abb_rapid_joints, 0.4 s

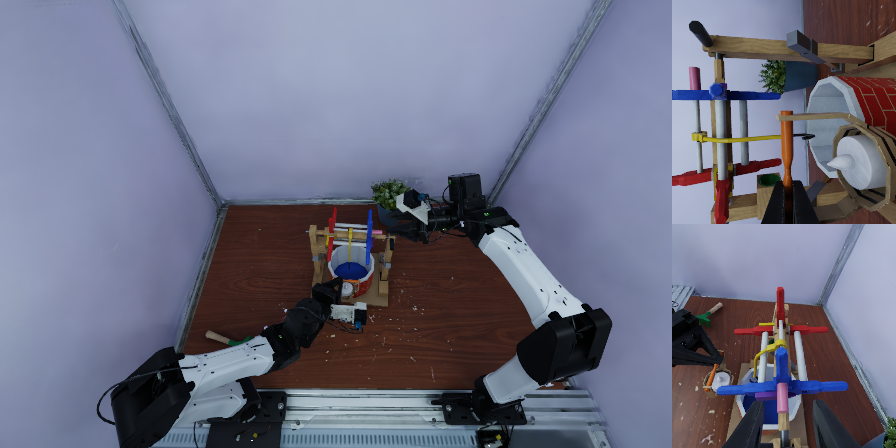R joints 13 93 91 -38 -58 -46, 358 -72 335, 20 91 -36, 97 -14 19, 38. L joints -53 68 23 31 -24 81, 268 62 193, 86 -46 -20, -21 3 -98, 8. Camera -104 50 895, 64 3 -77, 1 -100 -3
T_ROB_R: MoveAbsJ [13.3,92.8,91.2,-38.2,-57.7,-46.2], vmax, fine, tool0;
T_ROB_R: g_MoveTo 37.9;
T_ROB_L: MoveAbsJ [-53.3,67.7,23.2,31.4,-24.1,80.9], vmax, fine, tool0;
T_ROB_L: g_MoveTo 7.6;

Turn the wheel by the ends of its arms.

T_ROB_R: MoveAbsJ [14.8,94.1,91.4,-35.6,-59.2,-45.9], vmax, fine, tool0;
T_ROB_R: g_MoveTo 37.6;
T_ROB_L: g_MoveTo 0.0;
